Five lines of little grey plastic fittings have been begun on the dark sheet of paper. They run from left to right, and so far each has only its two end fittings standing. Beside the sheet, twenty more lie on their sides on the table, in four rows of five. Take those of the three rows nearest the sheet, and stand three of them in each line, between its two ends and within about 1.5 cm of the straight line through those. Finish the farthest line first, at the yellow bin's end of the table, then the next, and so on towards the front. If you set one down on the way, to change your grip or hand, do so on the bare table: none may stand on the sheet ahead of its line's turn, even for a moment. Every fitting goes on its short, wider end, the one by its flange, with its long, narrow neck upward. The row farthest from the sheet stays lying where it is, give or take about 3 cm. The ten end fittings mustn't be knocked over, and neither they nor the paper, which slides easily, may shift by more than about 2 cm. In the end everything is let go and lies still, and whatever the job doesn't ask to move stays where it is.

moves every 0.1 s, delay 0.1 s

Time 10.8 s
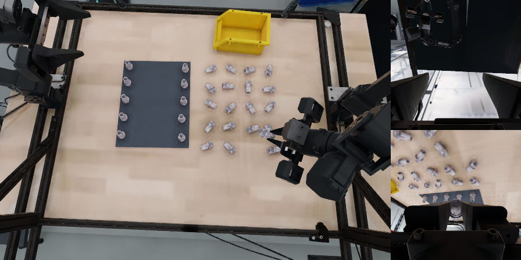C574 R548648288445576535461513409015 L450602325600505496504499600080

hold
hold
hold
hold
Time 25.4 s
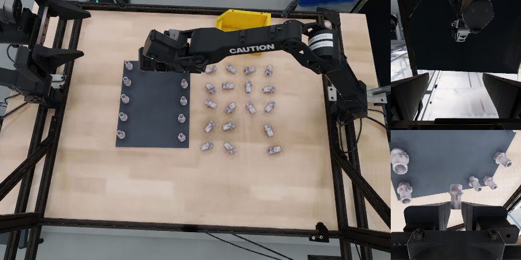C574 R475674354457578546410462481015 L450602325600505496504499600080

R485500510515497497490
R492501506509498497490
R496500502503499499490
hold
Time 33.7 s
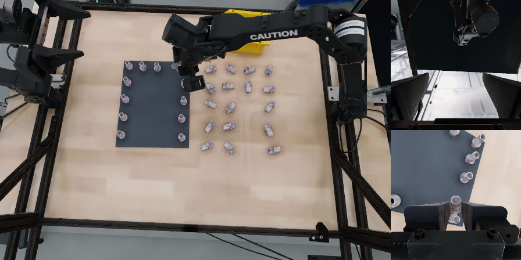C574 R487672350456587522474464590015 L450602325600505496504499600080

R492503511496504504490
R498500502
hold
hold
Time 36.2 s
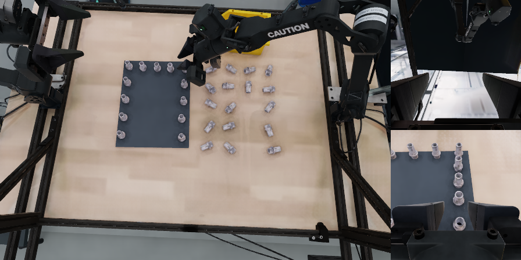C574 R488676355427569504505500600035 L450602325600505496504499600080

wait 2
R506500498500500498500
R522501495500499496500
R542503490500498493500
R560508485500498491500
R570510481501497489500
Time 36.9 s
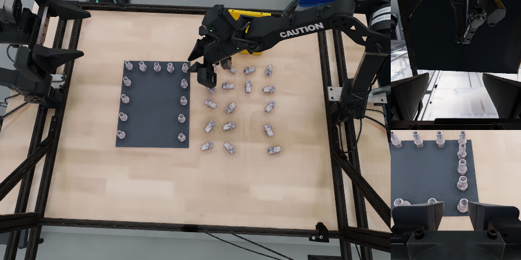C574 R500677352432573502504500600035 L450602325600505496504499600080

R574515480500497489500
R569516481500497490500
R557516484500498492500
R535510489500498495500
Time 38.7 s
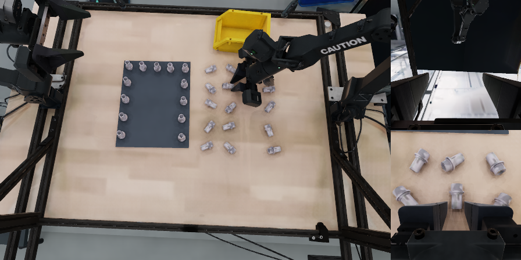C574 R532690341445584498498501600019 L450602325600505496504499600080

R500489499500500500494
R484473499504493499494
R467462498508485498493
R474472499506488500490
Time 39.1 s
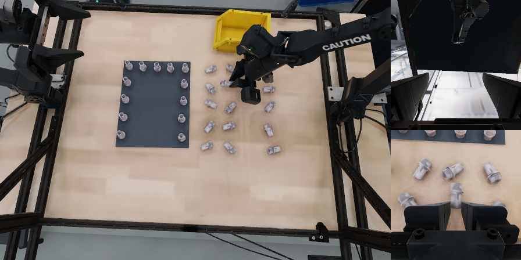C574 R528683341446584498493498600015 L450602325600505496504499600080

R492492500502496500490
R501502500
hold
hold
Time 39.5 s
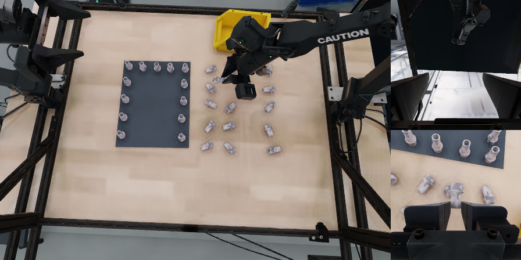C574 R524679341447584497485494599015 L450602325600505496504499600080

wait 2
R483489500506496497490
R466477500512491495490
R456469500516488495490
R457470499516488495490
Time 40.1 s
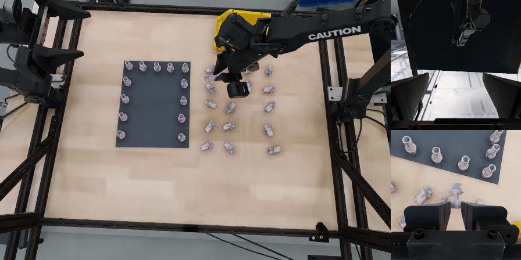C574 R515673341451587501477485596015 L450602325600505496504499600080

R458470499515489494490
R459470500515489494490
R470484500515489494490
R481496500516488494490
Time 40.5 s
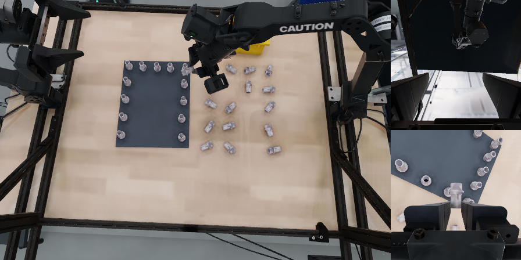C574 R499663342457590510461471588015 L450602325600505496504499600080

R488504500516488494490
R488503500515488494490
R487501501515489494490
R487502501516489494490
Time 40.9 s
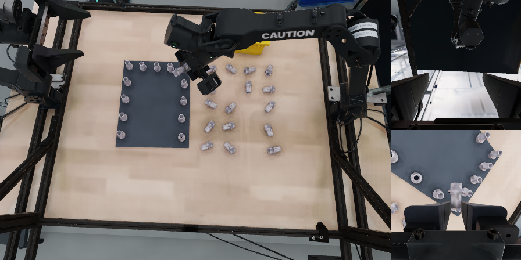C574 R492663342462590523442458570015 L450602325600505496504499600080

R487502501516489494490
R487503500515488494490
R487502500515488494490
R488502500515489494490
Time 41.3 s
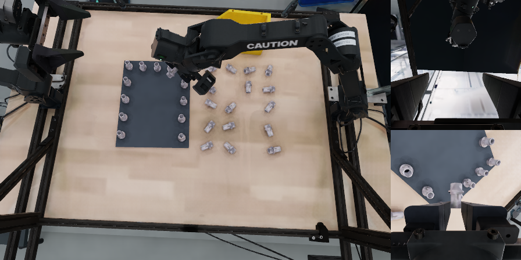C574 R487664343466587536428451549015 L450602325600505496504499600080

R487502501516489494490
R487502501516488494490
R487502500516488494490
R487502500515489494490
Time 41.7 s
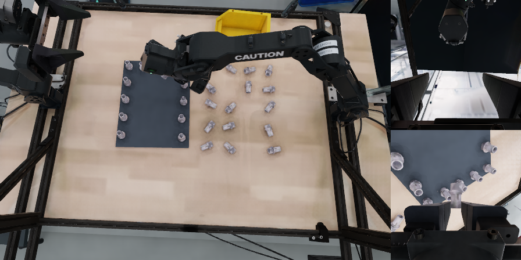C574 R482665343466581548417451525015 L450602325600505496504499600080

R487503500515489494490
R487502500515488495490
R487503500516488495490
R487503500516489494490
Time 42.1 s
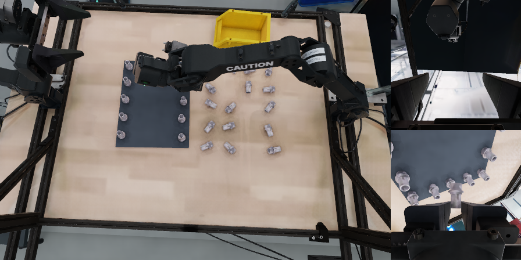C574 R476666343464573557410456500015 L450602325600505496504499600080

R487504500516489494490
R487504500515489494490
R487504500515488494490
R487504500515488494490
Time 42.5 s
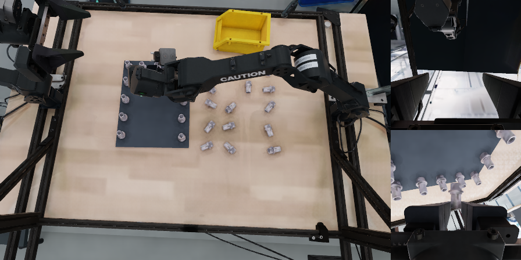C574 R471668343460564565409466477015 L450602325600505496504499600080

R487504500516489494490
R487504500516489494490
R488505500516489494490
R488506499515488494490
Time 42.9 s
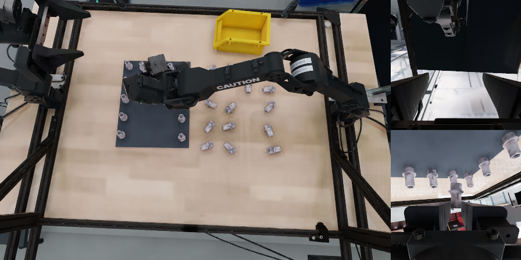C574 R466670344454554570412482456014 L450602325600505496504499600080

R488507499515488494490
R488507500516488494490
R489507499510493496490
R490509499503498498490
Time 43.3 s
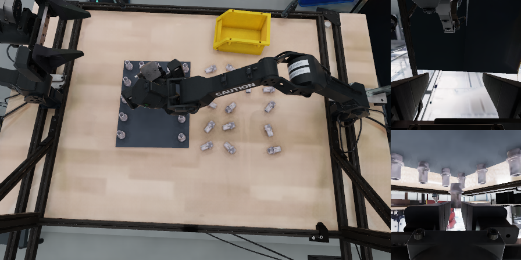C574 R461673344446544572420499440014 L450602325600505496504499600080

R491509500
R492511499
R494511500
R495512500
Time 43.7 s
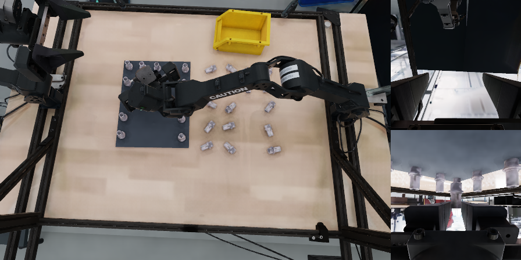C574 R458677344446544572420501440014 L450602325600505496504499600080

R497513499
R499514499
R500512499
R500511499
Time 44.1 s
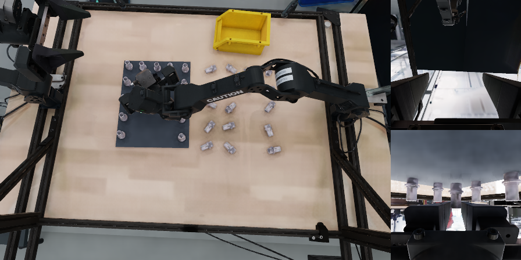C574 R457682344446544572420500440014 L450602325600505496504499600080

R499506500500500500522
R500503500500500500522
R500495499500500500517
R501488501
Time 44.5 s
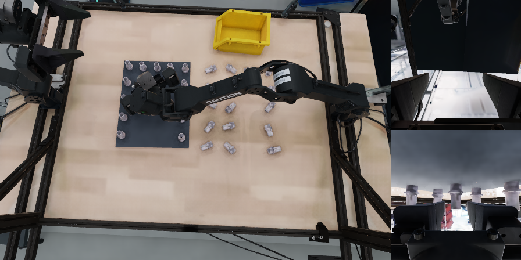C574 R457684344446544572420501440033 L450602325600505496504499600080

R507467500506495498500
R513449499513490495500
R516442499516488493500
R516441498516488493500
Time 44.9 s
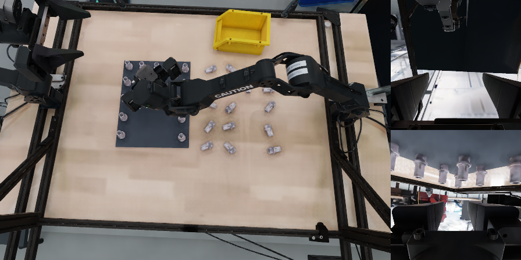C574 R460670344442539571426512434034 L450602325600505496504499600080

R516442498515488494500
R516442498515487493500
R516442499515487493500
R516441499516487493500
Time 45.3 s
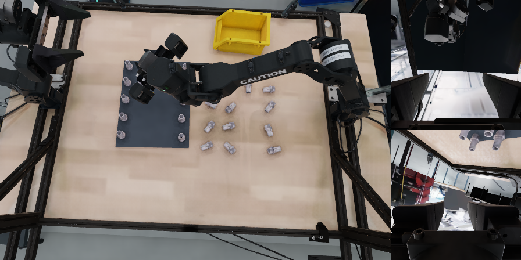C574 R466646343433532567442533426034 L450602325600505496504499600080

R510466499510493496500
R503489500503498499500
R500502499
hold
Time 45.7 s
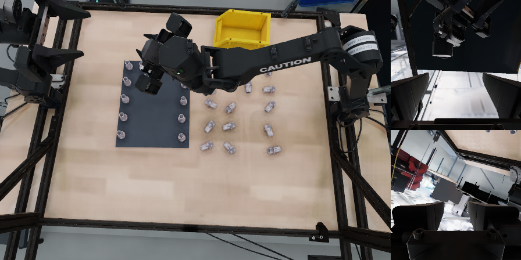C574 R469634343428528564450543425034 L450602325600505496504499600080

hold
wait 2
R502504499501499498500
R507516497504498490500
R515530494509496479500
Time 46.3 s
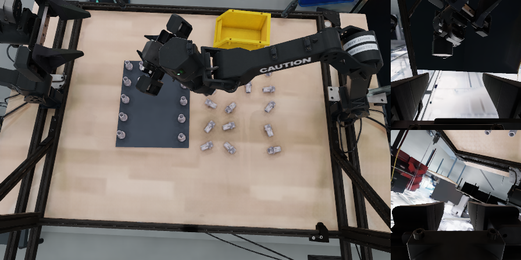C574 R469636342429530564452545425034 L450602325600505496504499600080

R524543491513492469500
R535554490516489461500
R547559490519486455500
R557560491520483451500
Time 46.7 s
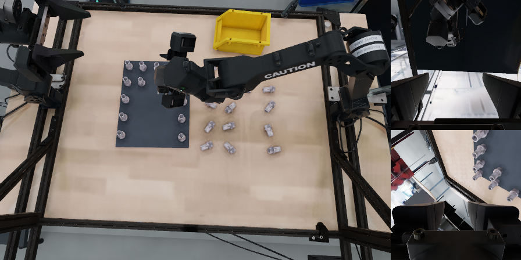C574 R481653339439550562488572431034 L450602325600505496504499600080

R566557493520481448500
R574552496519479446500
R578544498517477446500
R578533501515478449500
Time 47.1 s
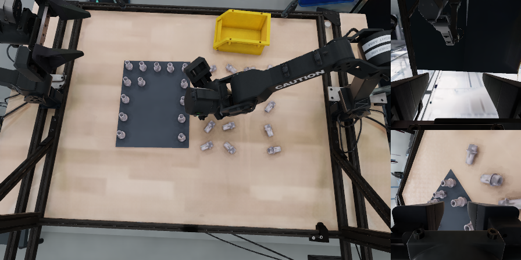C574 R509674335467570563560567456034 L450602325600505496504499600080

R575524503513479452500
R567516504510481457500
R555509505507484464500
R541505504505488473500
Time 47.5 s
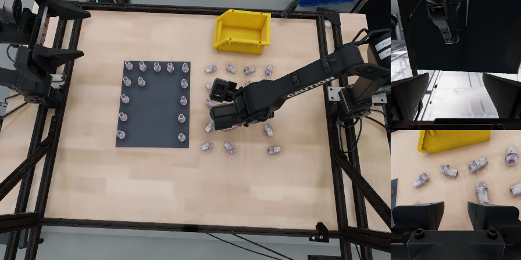C574 R538681336496574567597518486034 L450602325600505496504499600080

R524502502503493484500
R510500500501497494500
R502499500
hold
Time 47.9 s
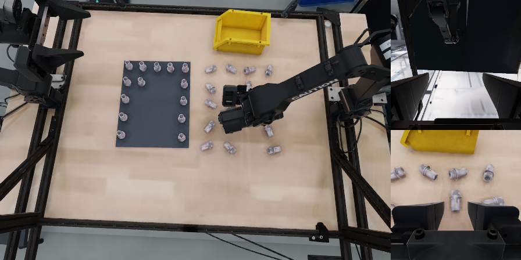C574 R546682336504572569600499494034 L450602325600505496504499600080

hold
hold
hold
R499505501
R500510502500501500500
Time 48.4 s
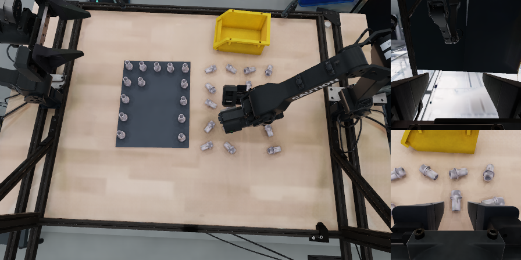C574 R546682336504572569600500494034 L450602325600505496504499600080

R501514503
R500514503
R500514502
R500514501
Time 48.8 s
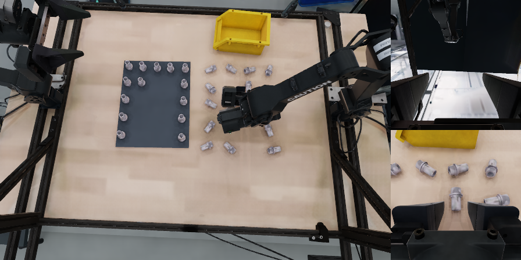C574 R546687337505572569600500493034 L450602325600505496504499600080

R500509501500500500473
R500504500500500500473
R500495500500500500483
R500489500500500500494
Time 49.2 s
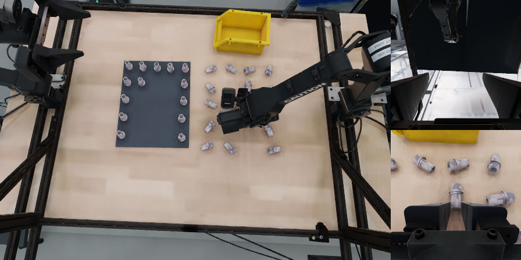C574 R546690338504572569600500493014 L450602325600505496504499600080

R494468501497502508494
R488449501495503516494
R485441501494503520490
R486442500493503519490
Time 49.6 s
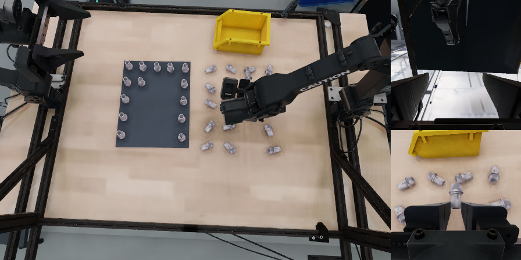C574 R543675338496575566599513491014 L450602325600505496504499600080

R485442500493504519490
R485441500493504520490
R492464501496502512490
R498489500498500504490
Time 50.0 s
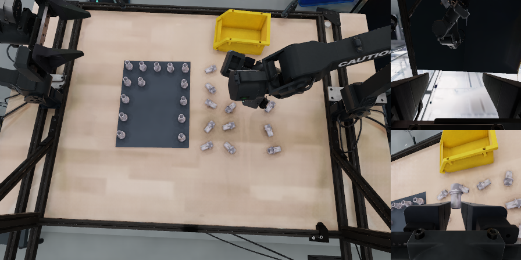C574 R537653338479576561592537484014 L450602325600505496504499600080

hold
hold
hold
hold
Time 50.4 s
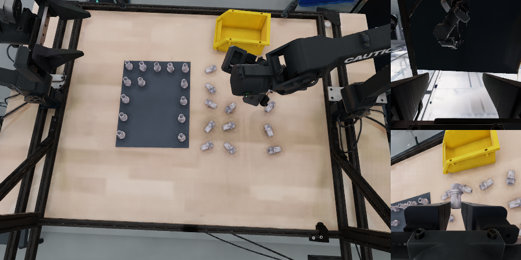C574 R537652338478577560591538484014 L450602325600505496504499600080

R495502499498502502490
R482507496493506507490
R465514493485511514490
R447520492477516520490
R433523492471519524490
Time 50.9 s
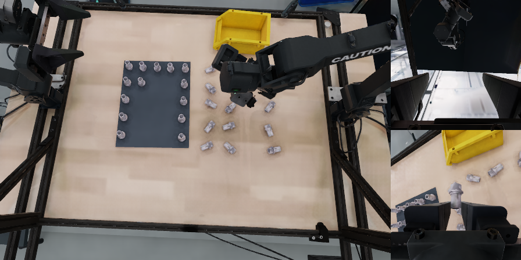C574 R527656337474581553583547469014 L450602325600505496504499600080

R424524495468521527490
R419524498465522527490
R419521503465520527490
R425517507466518525490
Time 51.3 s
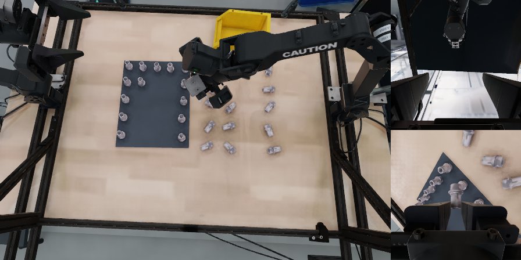C574 R497667336454585527547549427014 L450602325600505496504499600080

R435514510469514522490
R447511510473510518490
R461508510480507513490
R478504506488504507490
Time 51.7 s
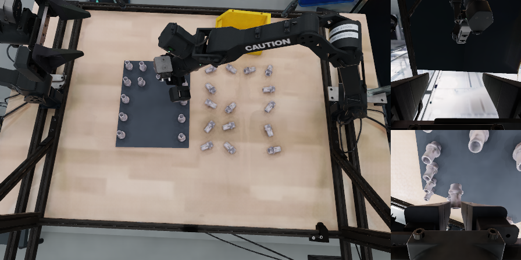C574 R473674341434575507518525405014 L450602325600505496504499600080

R491501502495501503490
R498501500
hold
hold
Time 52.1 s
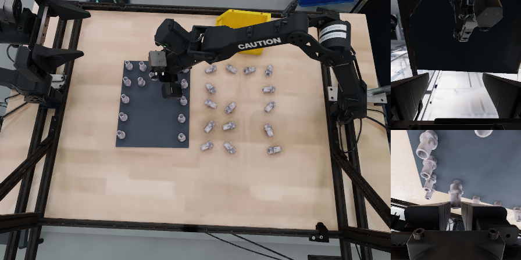C574 R469674342430572504514519403014 L450602325600505496504499600080

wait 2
R500505501496507503490
R500511500492513507490
R499514500490516509490
R499512501490516509490
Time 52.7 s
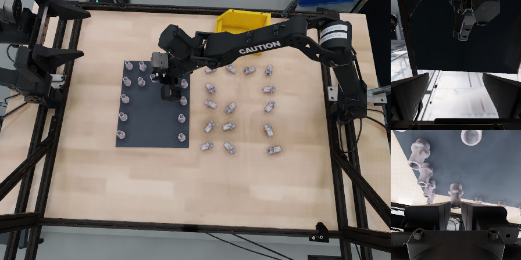C574 R469678342427568507502513401014 L450602325600505496504499600080

R499511500490516509490
R499513501490517509490
R499511500494510506490
R500510500498503502490
